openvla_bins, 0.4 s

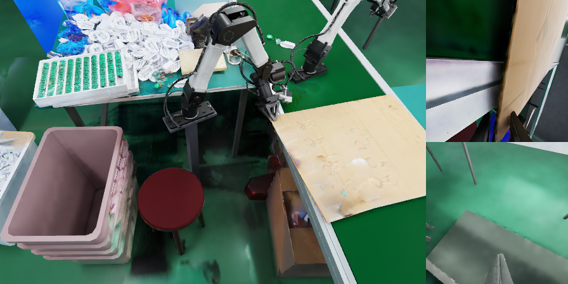R 904 -676 1360, 64 -9 76, 61 66 -44, 0. L 248 -96 1070, 33 94 9, 29 -1 -96, 21. Camera 818, 2 -58 -81

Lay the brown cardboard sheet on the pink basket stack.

128 128 128 128 128 128 0 105 141 117 126 126 122 39
